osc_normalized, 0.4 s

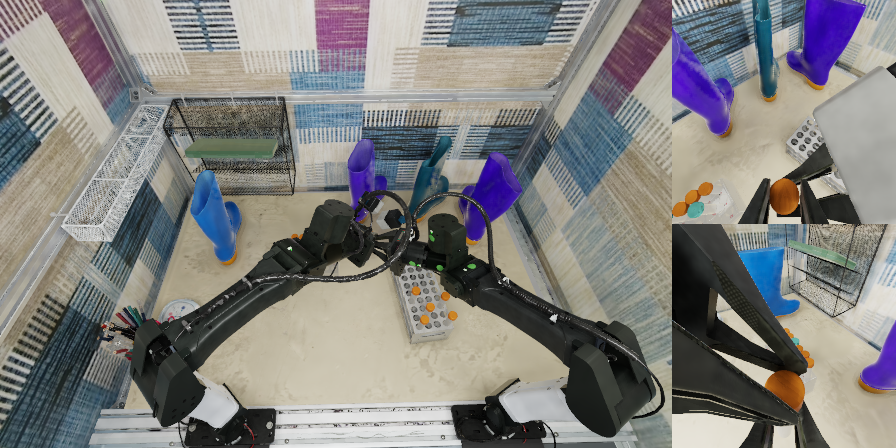R 336 -26 250, 47 83 -29, 87 -50 0, 15. L 335 -19 290, 62 -61 -50, -70 -71 0, 20. Camera -114 60 889, 62 0 -78, -2 -100 -1

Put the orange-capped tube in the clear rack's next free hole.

[-0.010, -0.014, 0.000, 0.000, 0.000, 0.000, 0.28, 0.000, 0.000, 0.000, 0.000, 0.000, 0.000, 0.71]
